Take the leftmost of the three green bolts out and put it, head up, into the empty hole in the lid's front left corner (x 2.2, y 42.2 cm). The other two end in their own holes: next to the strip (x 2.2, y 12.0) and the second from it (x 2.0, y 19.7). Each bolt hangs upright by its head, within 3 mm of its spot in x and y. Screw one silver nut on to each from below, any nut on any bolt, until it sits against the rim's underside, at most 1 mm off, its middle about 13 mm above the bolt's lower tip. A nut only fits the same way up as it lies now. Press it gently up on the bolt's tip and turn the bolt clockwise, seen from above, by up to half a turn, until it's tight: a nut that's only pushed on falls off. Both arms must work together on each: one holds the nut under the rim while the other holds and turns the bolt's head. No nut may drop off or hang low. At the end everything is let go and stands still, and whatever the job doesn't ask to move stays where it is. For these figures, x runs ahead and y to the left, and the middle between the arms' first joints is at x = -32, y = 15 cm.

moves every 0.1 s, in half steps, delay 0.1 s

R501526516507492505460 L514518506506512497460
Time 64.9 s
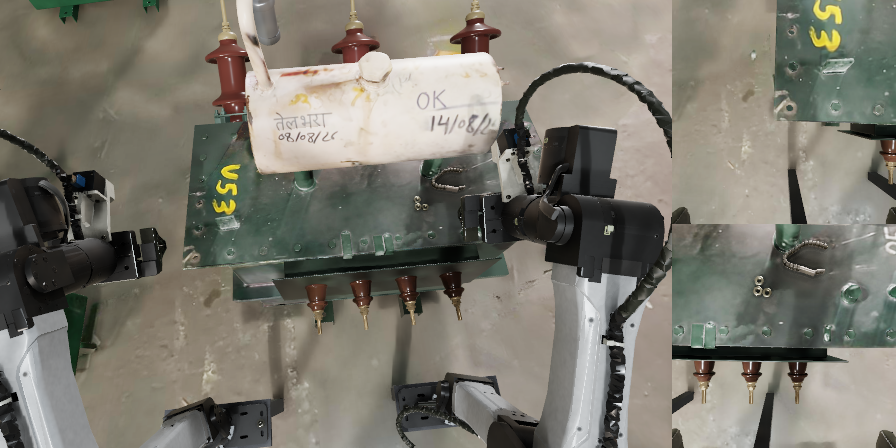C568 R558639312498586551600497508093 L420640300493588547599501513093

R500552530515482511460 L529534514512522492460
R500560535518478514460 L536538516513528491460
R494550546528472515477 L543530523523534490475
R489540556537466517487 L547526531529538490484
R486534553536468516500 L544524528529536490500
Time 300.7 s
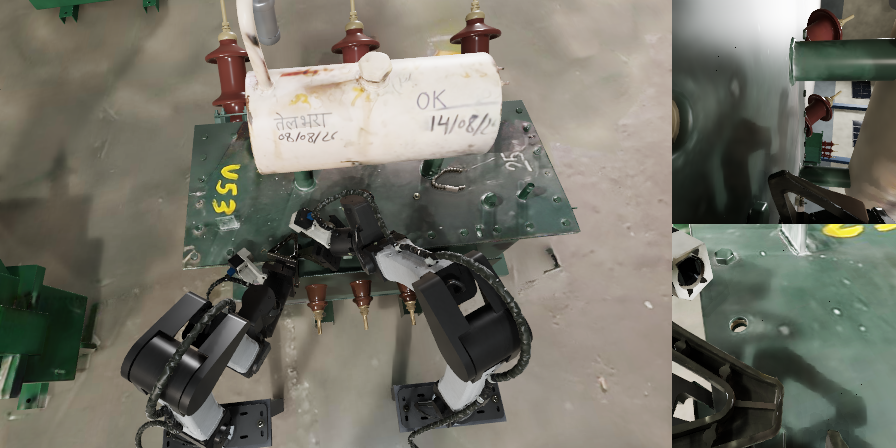C568 R474701322414549514522511597045 L473695322527524593507403523077

R489482488506442513500 L501494501
R494484487505458512495 L501494501
R499486484504472510495 L501494501
R498490486505484509500 L501494501
R496488496504492507500 L501494501
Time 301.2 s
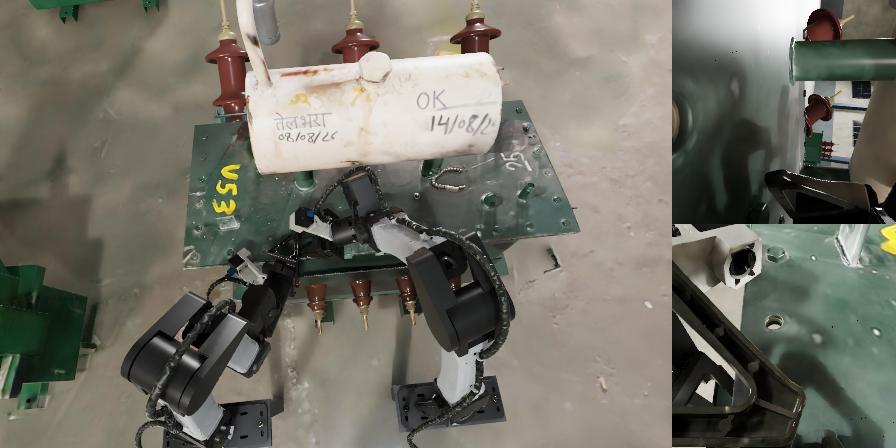C568 R473701320411546492497510599041 L473695322527524593508403523077

R494490503505496506460 L501494501
R494490505505498506460 L501494501
R494490505504498504482 L501492501
R494490505503498506484 L500492503
R494490505504498504484 L500492503
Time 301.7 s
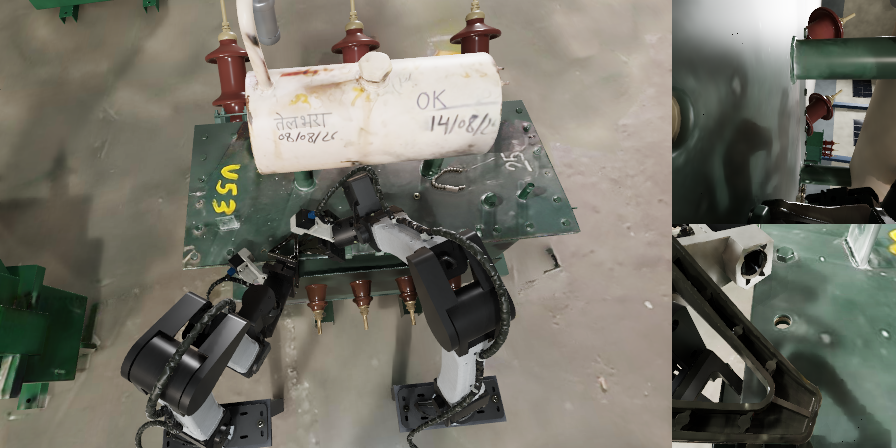C568 R473701320411545491495510599016 L473696321527525593508403523077

R494490505504498504484 L500492503
R494490505504514504490 L500492503
R494490508503530503490 L500492503
R495488510506546500490 L500492503
R495488513503554497490 L500492503
R495486513502558496490 L500494503
R497486514500558497490 L500494503
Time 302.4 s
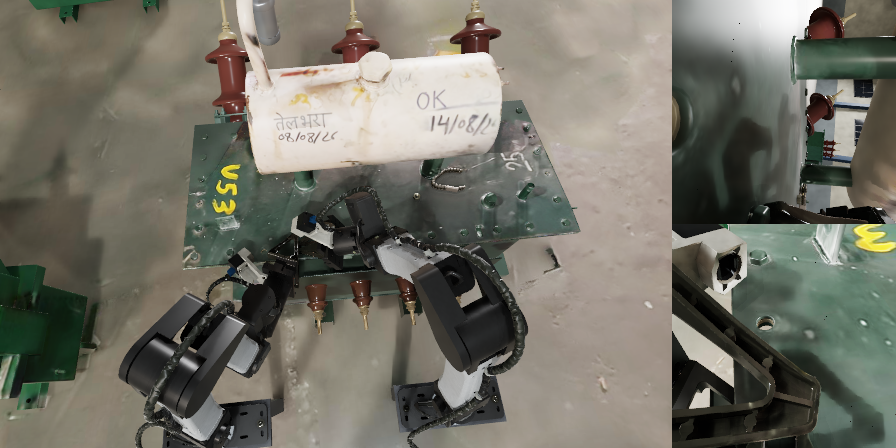C568 R474701320411545510515508599016 L473696321527525593508403524077

R498486515500560497490 L501494501
R498486515501560499490 L501494501
R499484517501562499490 L500494503
R501484518503562500490 L501496501
R502486517503546500490 L501496501
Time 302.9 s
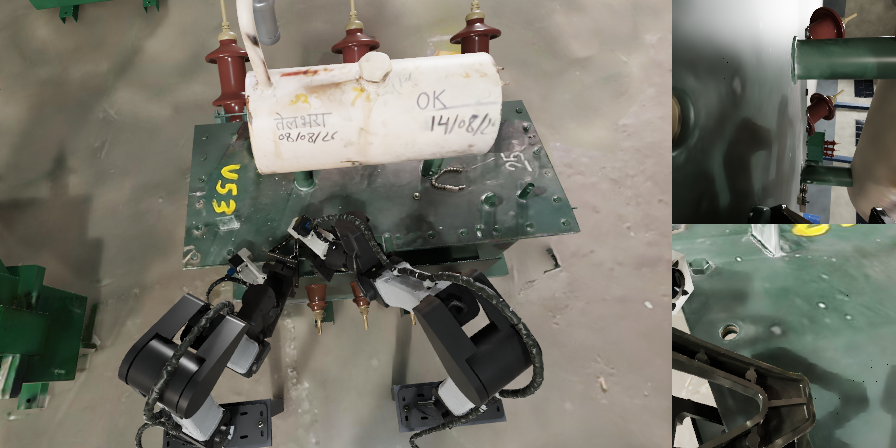C568 R474701320422550538547508588016 L473696321527525593508403524077

R501486516504530502490 L501496501
R502484514506518503490 L501496501
R501482513506512503490 L500496500
R500500500500500500490
hold
